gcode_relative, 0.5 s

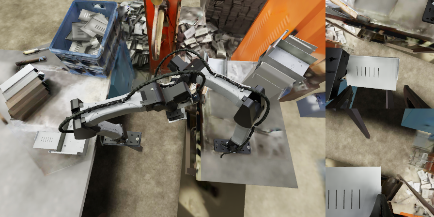R 226 43 138, -7 32 -95, 97 25 1, 2. L 127 18 213, 23 -39 -89, -95 -30 -11, 75. Camera -117 74 854, 35 2 -94, 7 -100 0

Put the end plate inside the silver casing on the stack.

T1 G91 G1 X30.5 Y-42.4 Z2.9 A3.9 B0.0 C-10.8 S0.0
T2 G91 G1 X42.4 Y38.4 Z7.8 A-2.8 B-3.3 C-0.1 S93.0
